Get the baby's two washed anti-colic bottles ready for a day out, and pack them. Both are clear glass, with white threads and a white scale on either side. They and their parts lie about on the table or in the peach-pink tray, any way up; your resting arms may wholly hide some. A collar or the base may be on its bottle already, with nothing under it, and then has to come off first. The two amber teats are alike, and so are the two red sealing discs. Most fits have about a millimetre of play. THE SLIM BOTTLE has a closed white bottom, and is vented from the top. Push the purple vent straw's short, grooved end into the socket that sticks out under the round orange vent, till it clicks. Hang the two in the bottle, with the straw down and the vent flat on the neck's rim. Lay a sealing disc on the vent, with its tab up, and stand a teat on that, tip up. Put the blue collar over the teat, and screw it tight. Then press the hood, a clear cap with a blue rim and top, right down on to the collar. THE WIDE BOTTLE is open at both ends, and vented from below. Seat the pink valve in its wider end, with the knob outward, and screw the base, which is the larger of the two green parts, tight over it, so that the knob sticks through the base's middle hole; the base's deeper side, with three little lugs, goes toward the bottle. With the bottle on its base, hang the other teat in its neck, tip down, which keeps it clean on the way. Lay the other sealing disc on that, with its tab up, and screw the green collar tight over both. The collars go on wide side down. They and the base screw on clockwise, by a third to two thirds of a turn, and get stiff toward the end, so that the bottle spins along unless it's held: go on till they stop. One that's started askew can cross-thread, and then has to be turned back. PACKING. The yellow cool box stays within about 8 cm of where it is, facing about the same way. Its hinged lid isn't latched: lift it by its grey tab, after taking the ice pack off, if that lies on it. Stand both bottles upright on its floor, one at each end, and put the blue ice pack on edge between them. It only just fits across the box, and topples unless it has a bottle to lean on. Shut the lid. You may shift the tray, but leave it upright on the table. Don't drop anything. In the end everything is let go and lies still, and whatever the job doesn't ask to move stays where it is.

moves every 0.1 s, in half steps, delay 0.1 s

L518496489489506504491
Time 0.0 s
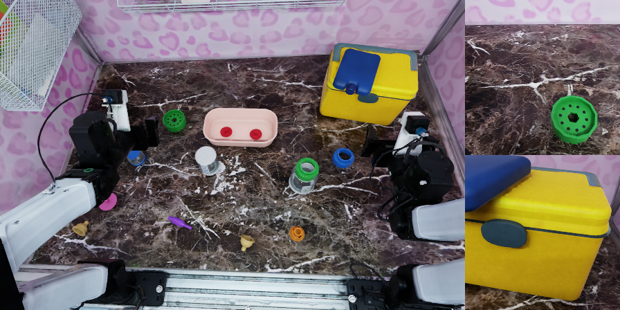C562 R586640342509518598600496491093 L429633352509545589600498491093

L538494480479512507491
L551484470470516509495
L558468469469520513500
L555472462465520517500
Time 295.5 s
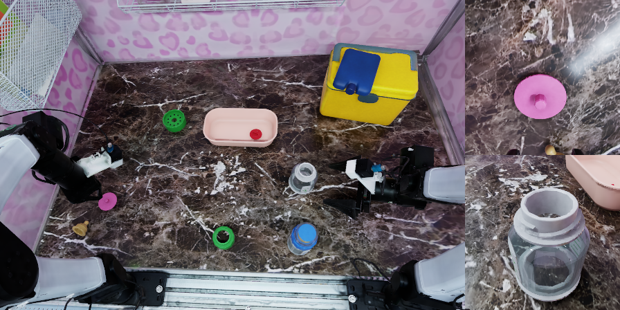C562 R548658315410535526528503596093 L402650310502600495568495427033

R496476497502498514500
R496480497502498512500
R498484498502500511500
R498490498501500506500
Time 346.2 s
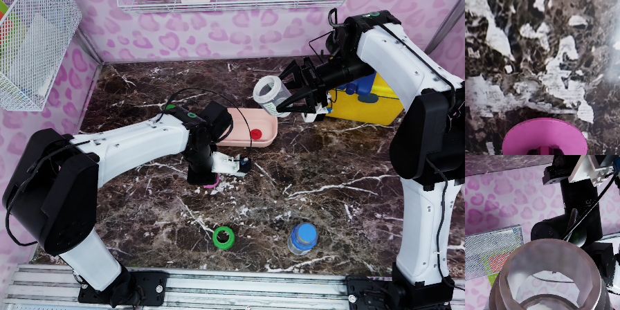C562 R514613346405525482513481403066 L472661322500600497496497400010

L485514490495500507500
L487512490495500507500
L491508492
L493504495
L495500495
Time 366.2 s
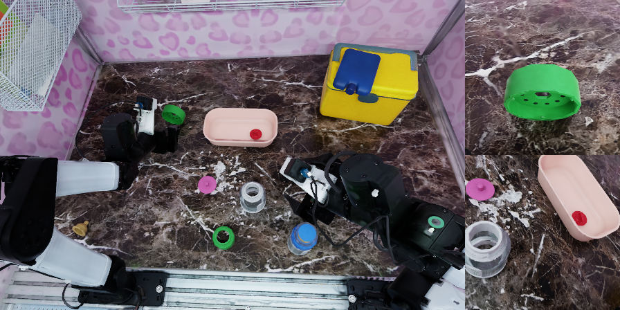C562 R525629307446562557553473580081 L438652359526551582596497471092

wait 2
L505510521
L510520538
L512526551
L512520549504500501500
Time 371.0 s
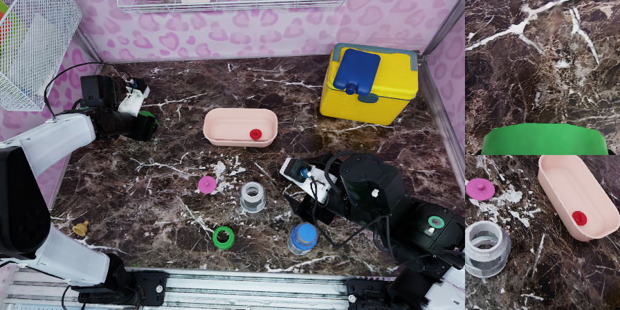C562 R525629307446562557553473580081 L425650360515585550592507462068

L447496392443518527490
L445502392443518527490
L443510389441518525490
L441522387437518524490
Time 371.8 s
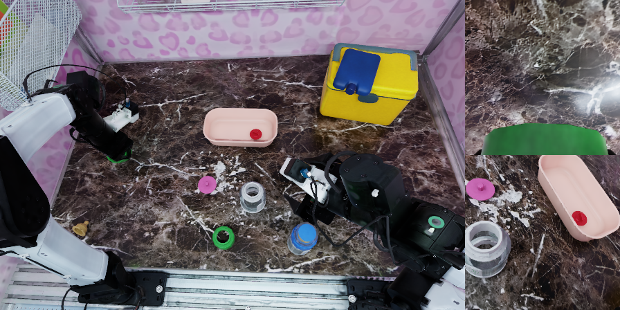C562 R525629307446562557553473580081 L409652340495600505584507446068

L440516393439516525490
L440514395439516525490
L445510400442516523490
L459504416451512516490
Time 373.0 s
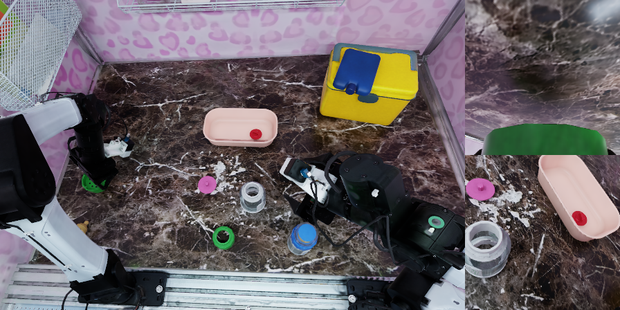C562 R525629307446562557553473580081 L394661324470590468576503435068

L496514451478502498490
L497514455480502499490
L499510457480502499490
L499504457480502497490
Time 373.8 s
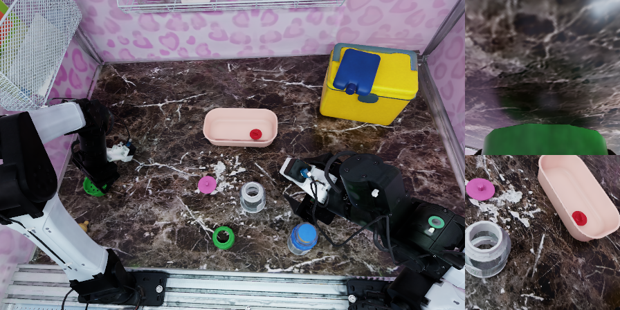C562 R525629307446562557553473580081 L393664323469589467576502435068

L500496460482500497490
L501496466484500497490
L502496476488502498490
L502496488494502499490
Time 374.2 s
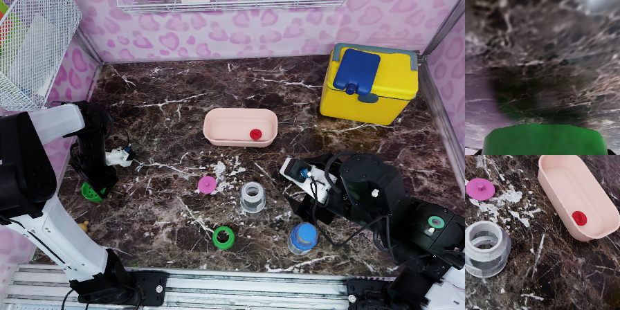C562 R525629307446562557553473580081 L393664319470587461576497435068

L501498494
hold
hold
hold
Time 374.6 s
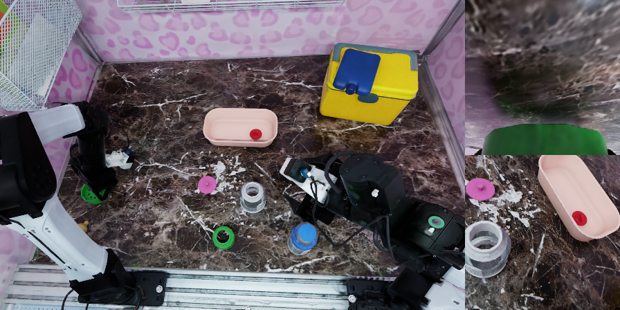C562 R525629307446562557553473580081 L393664317470586459575495434068

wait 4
L499498504
L499498504
L499498504
L499498504
L499498504
L499498504
hold
L499502504
L499504504
L499508504
L499512504
L500514502
L500518500
L500520498
L500520500
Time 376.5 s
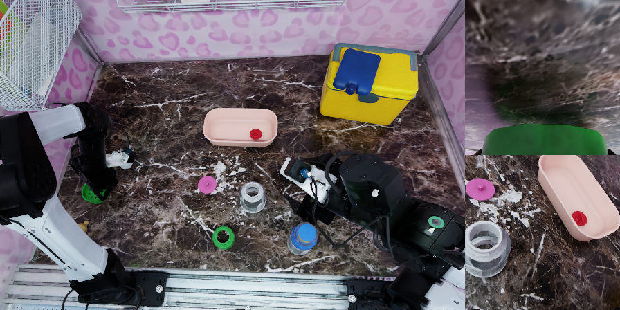C562 R525629307446562557553473580081 L393664318469587460575496434068

L500522500
L500524498
L501526496
L501526496
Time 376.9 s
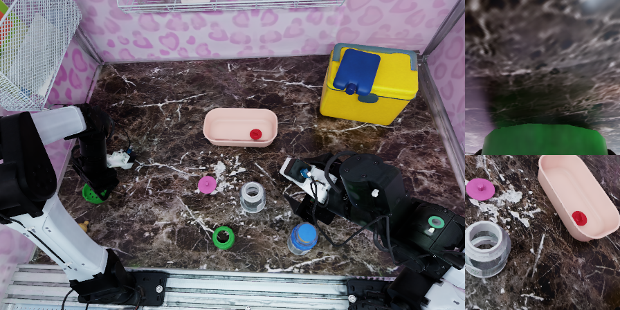C562 R525629307446562557553473580081 L393666318469587461575497434068

L500522498
L502522498
L502520498
L502520498
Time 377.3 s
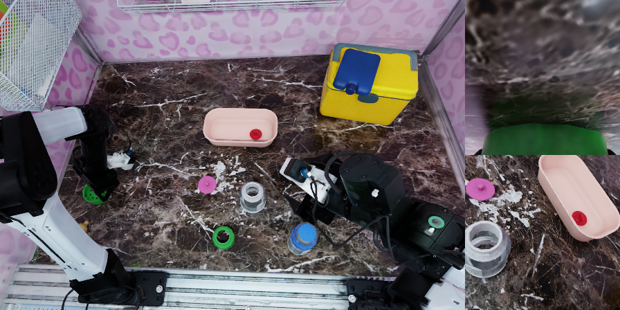C562 R525629307446562557553473580081 L393666318469586461575497434068

L504520499
L504520499
L500500500500500500490
hold
L500498500
hold
L500500500500500500516
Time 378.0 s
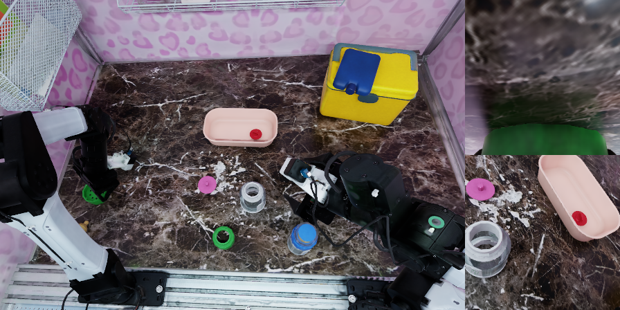C562 R525629307446562557553473580081 L393666318468586460575497434068

L500500500500500500516
L500500500500500500515
hold
hold
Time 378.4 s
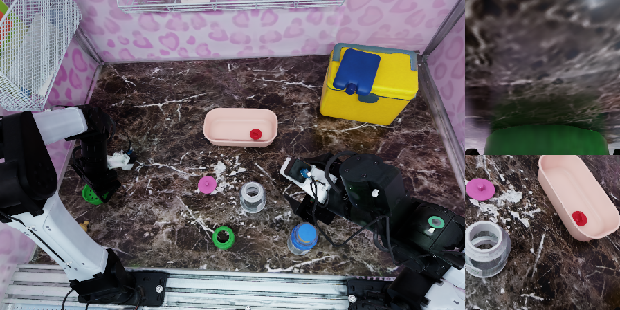C562 R525629307446562557553473580081 L393666318468586461575497434082

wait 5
R485492506495490507513 L515476510
R468482511490480513513 L527454521502500500500
R457474515487472516507 L549442534506500499500
R451470514487466520500 L567442539511500496500
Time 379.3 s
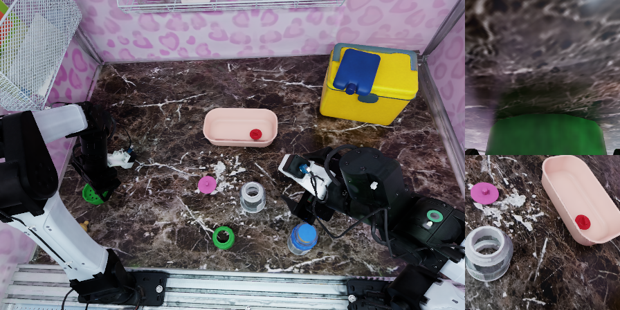C562 R523628309443562553551476583092 L394664320468586461574497433082

R456474507489468520500 L563452526511498494500
R459484505491468521500 L569462521515496492500
R461492506491468521500 L579468523520494491500
R462496508493468521500 L585470528524494492500
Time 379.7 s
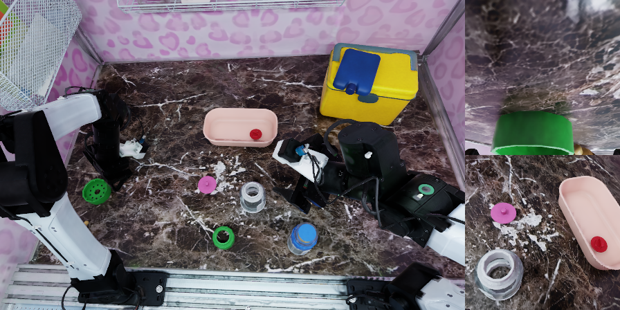C562 R518626312432561541542486590092 L404660324467588465572499430082

R469494505495474517500 L569472525522494491500
R473496504497476518500 L559474522520492491500
R477500502499480516500 L551474520520492491500
R483508505500482514500 L549474520520492491500
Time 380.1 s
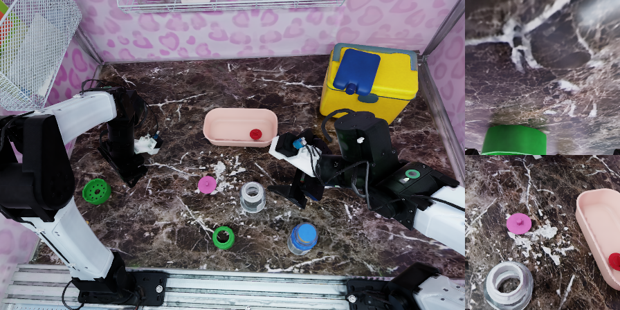C562 R514627313424557531533492594092 L414659326469590470571501429082

R485510504498484514500 L549476520518494491500
R490514500498486512500 L543476519518496491500
R492518499496488510500 L536478518515496492500
R495520495497490508500 L531476519515494492500
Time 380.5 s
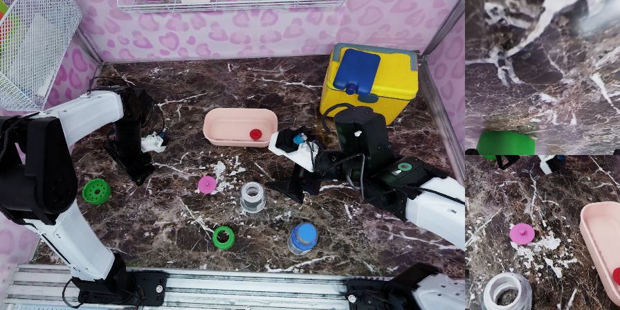C562 R512627315420553528529493596092 L419658327471592473571502430082

R497524495495492505500 L531478519517494493500
R497526493493492505500 L531476521517496493500
R497528495493492505500 L531476521517496493500
R499526494493492503500 L527478521515496492500
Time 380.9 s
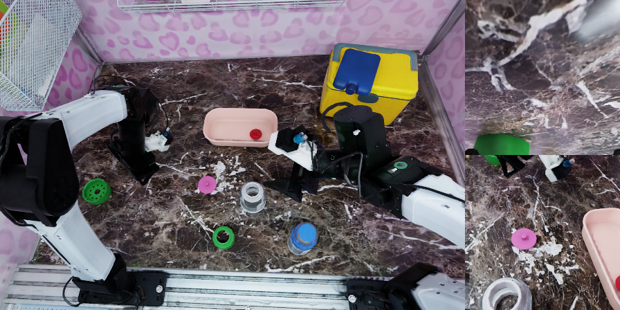C562 R511627316417550526526494596092 L422658327472592474571502430082

R501524492493494503500 L519480519515496492500
R503520492494496501500 L515478519515496494500
R504520490494496501500 L513478520515496494500
R504522490494496501500 L513480518513496494500
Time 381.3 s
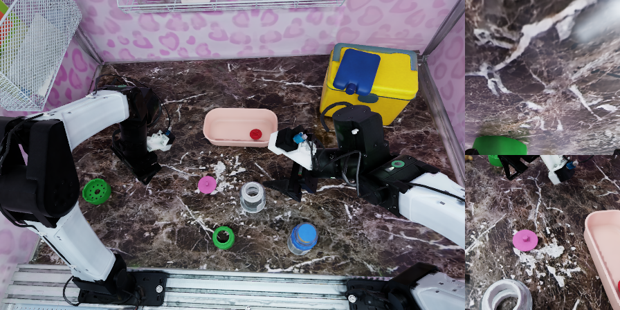C562 R511628316417549524525494597092 L423658327472593475571502430082

R504522490494496501500 L513480518513496494500
R503520492494498499500 L511482518513496496500
R501510496 L510488514509498497500
L505496507
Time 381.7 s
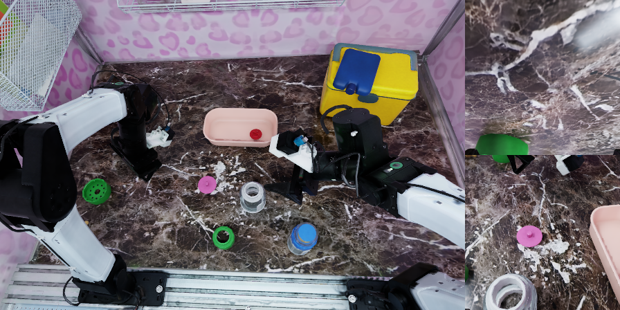C562 R511630315416550522524497597092 L424655329474594479572504431082

hold
hold
hold
R500526500499494506500 L528500501503502496460
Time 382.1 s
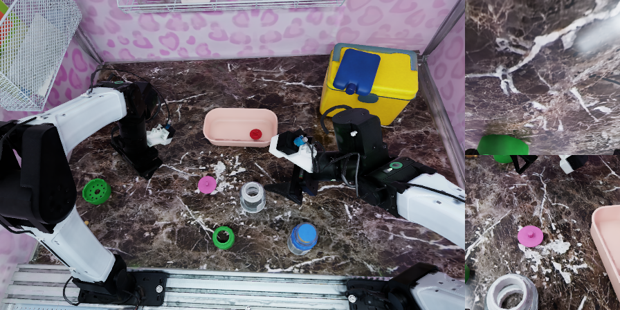C562 R511630315416550522523497597092 L425655330475595480573505431082

R500550500496488512500 L559498501508502491460
R500570500495484515500 L585494502512504488469
R496544501500484514500 L569494501510502489489
R496526497507482519500 L567492497510498487494
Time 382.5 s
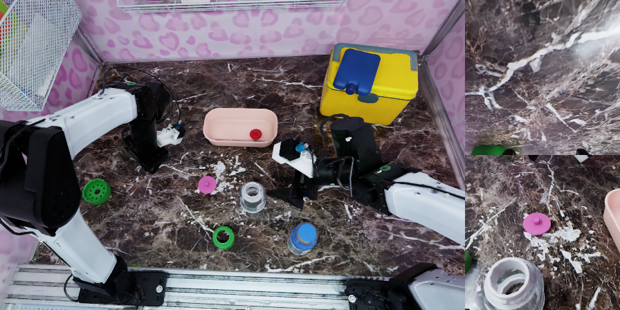C562 R512641314414549516520504598092 L434655330477596484570505429036

R497520493512482524500 L570492493510498485500
R505542485508480524500 L582490491511498484500
R503532484507484519500 L566492490508500487500
R500514488509484518500 L567494485506498487500
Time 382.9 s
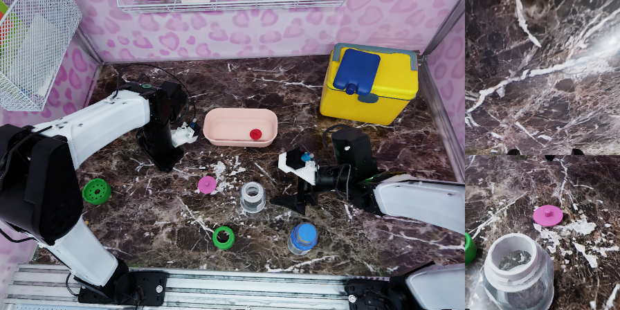C562 R514650313410542509513507599092 L445653329484598490569504428033

R500504488513486518500 L570492481507498485500
R505514485509486518500 L574490480507498483500
R505518485506488513500 L564490480507500485500
R502506488506490511500 L554494480504498488500
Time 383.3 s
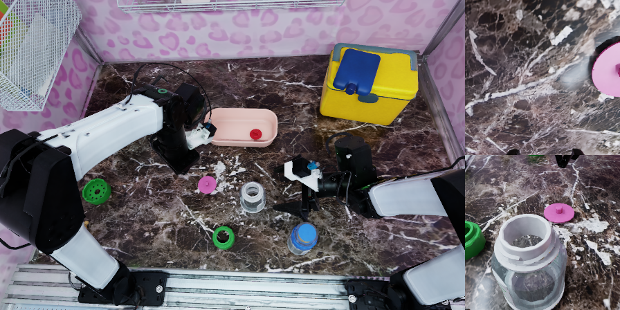C562 R515654310406535504507507600092 L457651326490599494568502427033

R501496492509492509500 L544498481502498490500
R501498492505494509500 L537498482502498490500
R504504490501496506500 L533498485501498492500
R501504492 L529498486501498492500
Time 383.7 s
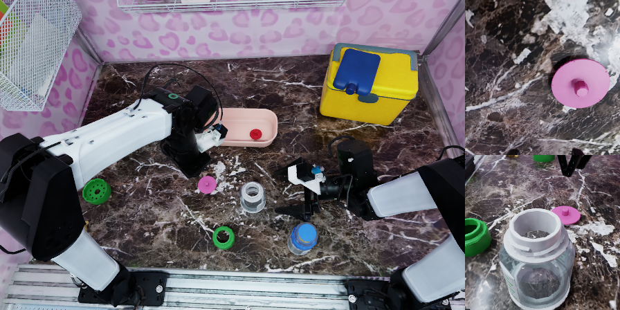C562 R515655309405531502504504600092 L464650324495600495568500427033

R501502494 L522500489501498494500
L518500491
R501502496 L516500490501500494500
R501504496 L516498488
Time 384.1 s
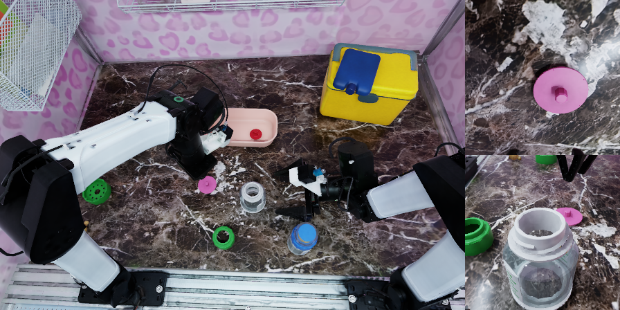C562 R515655309404529502503503600092 L467650322498600495569498427033

R501504496 L518498491
R501504496 L514500490
L507502493
L503502496
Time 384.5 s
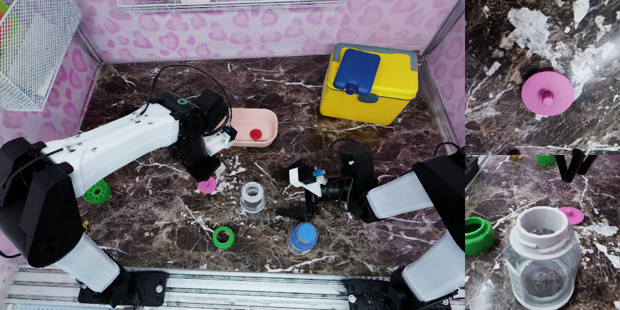C562 R515656308404529502503503600092 L470649321499600496568497427033

hold
hold
R480506501500498500500 L500522498500502498500
R460512500 L500542498
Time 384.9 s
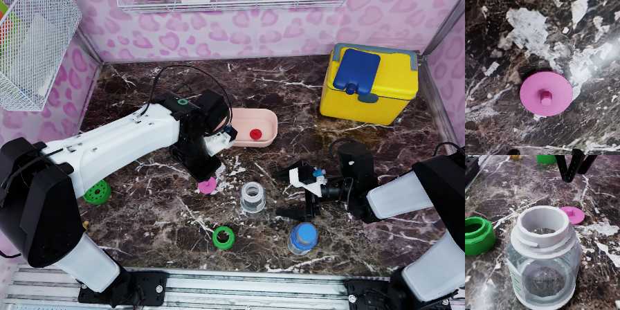C562 R515656308404529501503504600092 L470650321500600496569497427033

R447514502 L499560496
R448508510508502501500 L500562500
R462498522510508502500 L504552503
R467494527510508502500 L503550505
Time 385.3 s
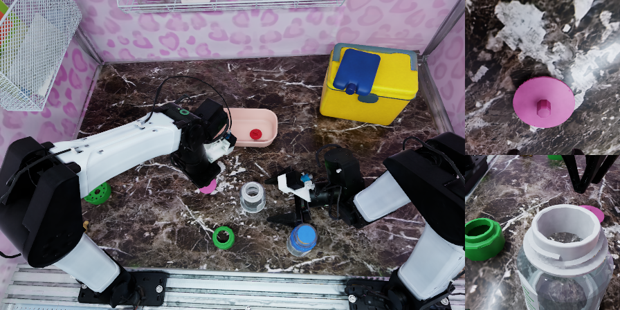C562 R509660305404529497499507600093 L469656320500600496569497427033

R470494525510508502500 L502550502
R470496523510508502500 L498550498
R472498520508508499500 L496544497
R474498520508506499500 L498536498
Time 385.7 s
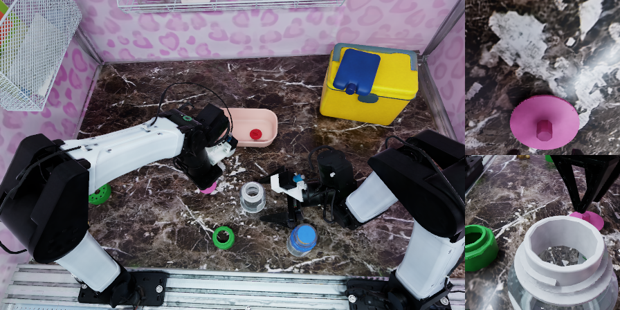C562 R505660306404529498499506600093 L470660320501600497569497427033

R474496522508506499500 L496532497
R476498521506506499500 L495532493493502503500
R479500519506506499500 L493530491493502503500
R479500517506506499500 L493528491493502503500
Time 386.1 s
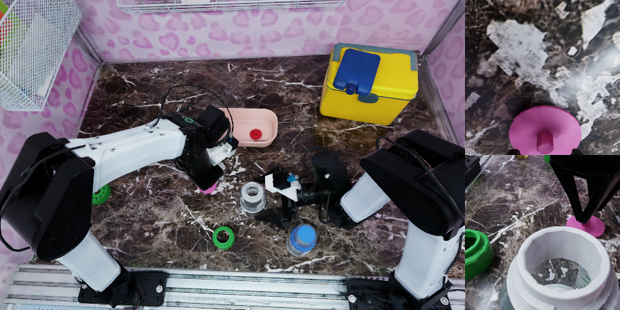C562 R502660307404529498500505600093 L470662321502600498569497427033

R483498518506506501500 L493524491493502503500
R487496516506506501500 L493522491493502503500
R491494517506506501500 L493522491493502505500
R491494517508506499500 L493522491493502505500
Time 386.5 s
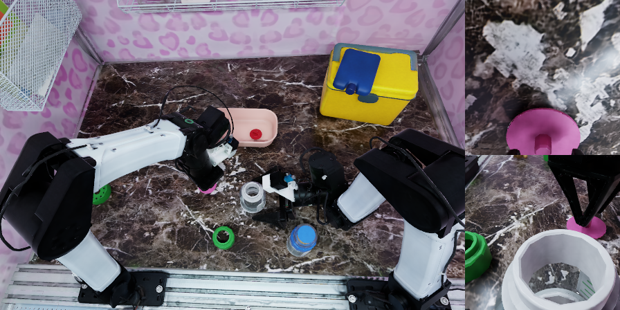C562 R501661307404529498500506600093 L471662321503600498569497427033

R492494515506506499500 L493520491495502505500
R492494515508504499500 L495512495
R492494513506504501500 L498504498
R494494509
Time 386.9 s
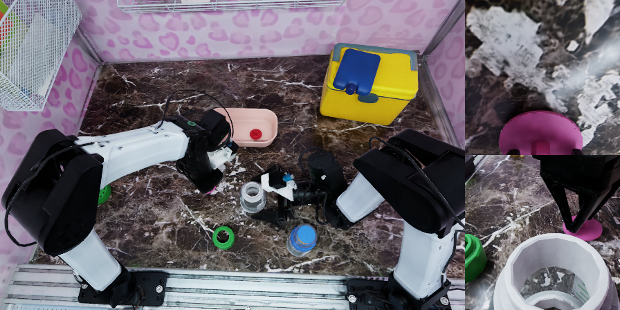C562 R500661308404529500501504600093 L470665319501600495569496427033

R497498504
hold
hold
R500502498500500500460 L500500502500500500474
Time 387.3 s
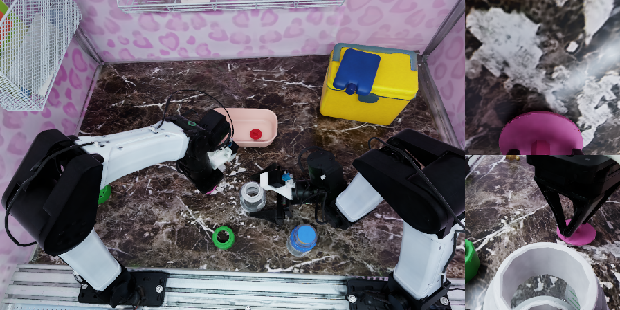C562 R500660309404529502503502600093 L470665319501600495568496427033

R500502498498498500460 L500500502500500500474
R500502498498498500460 L500500502500500500489
R502502498498498500460
R500502498498498500460
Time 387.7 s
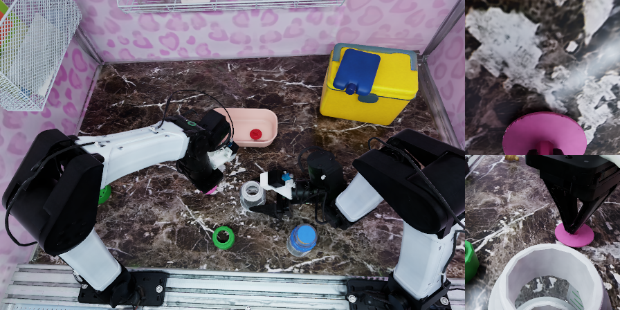C562 R500660309404529502503502600066 L470665319501600495568496427010

R502502498498498500460
hold
R501502496
R501502496
R501502496
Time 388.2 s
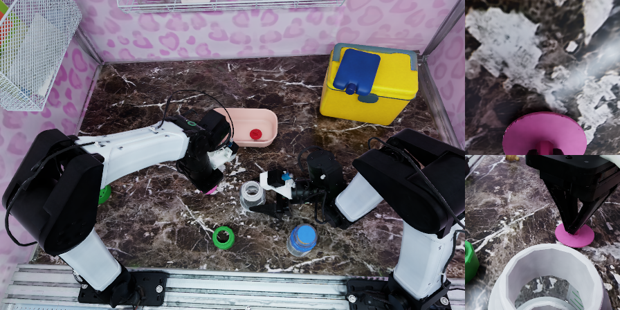C562 R500660309404528502503502600066 L470665319501600495568496427010

R501502496
R501502496
R501502496
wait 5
R500482498496500499490 L501476496502502498500
R498460498492500499490 L502452490504504499500
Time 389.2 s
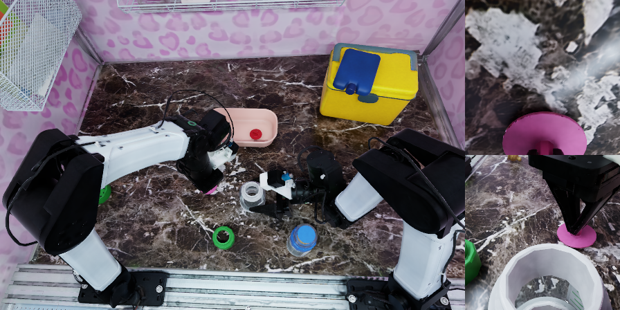C562 R500660309404528501502502600066 L470665319501600495568496427010

R494444497482500497490 L502422476511508498500
R488428500478500498490 L502396464517512495500
R483434503474500500490 L502388450521516493500
R480446501467500501490 L495398442521518495500
